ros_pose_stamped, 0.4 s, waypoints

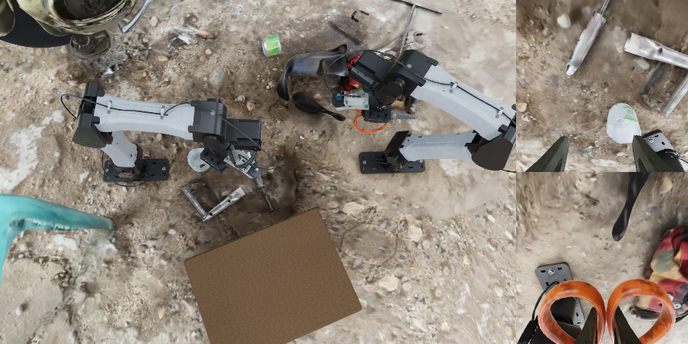R 100 -289 157, 9 0 -100, 99 -11 9, 16. L -10 105 158, 7 -2 -100, -79 61 -7, 60. Camera -297 23 1026, 26 0 -96, -3 -100 -1
right_pose: {position: {x: 0.0999, y: -0.2894, z: 0.1566}, orientation: {x: 0.745, y: 0.665, z: 0.034, w: 0.029}}
right_gripper: {position: 0.0157}
left_pose: {position: {x: -0.0098, y: 0.1046, z: 0.1579}, orientation: {x: -0.440, y: 0.897, z: -0.027, w: 0.027}}
left_gripper: {position: 0.0602}

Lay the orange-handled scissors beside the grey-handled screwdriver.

right_pose: {position: {x: 0.0668, y: -0.2163, z: 0.1563}, orientation: {x: 0.538, y: 0.842, z: 0.038, w: 0.013}}
right_gripper: {position: 0.0000}
left_pose: {position: {x: 0.0251, y: 0.0971, z: 0.1395}, orientation: {x: -0.696, y: 0.717, z: 0.035, w: 0.033}}
left_gripper: {position: 0.0616}
